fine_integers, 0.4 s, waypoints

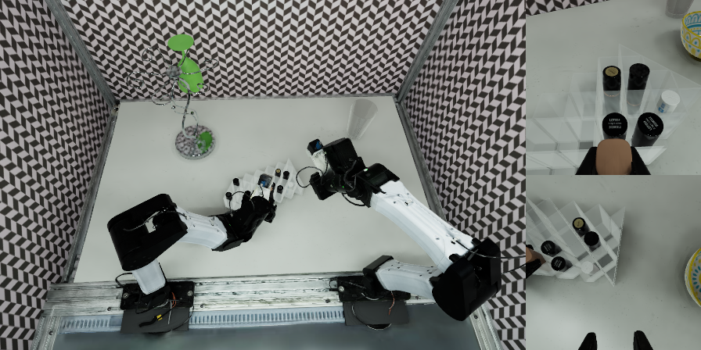R 270 -153 164, 49 28 -83, 49 -87 0, 26. L 279 -16 79, 82 -39 -42, -43 -90 0, 21. Camera -155 16 933, 50 -2 -86, -3 -100 0
26976,-15312,16417,-27752,-7225,-8490,2614,27940,-1595,7895,24003,-5483,15365,2075

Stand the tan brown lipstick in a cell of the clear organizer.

26975,-15302,16400,-27751,-7222,-8485,2578,27875,-1593,7917,23965,-5428,15368,3110
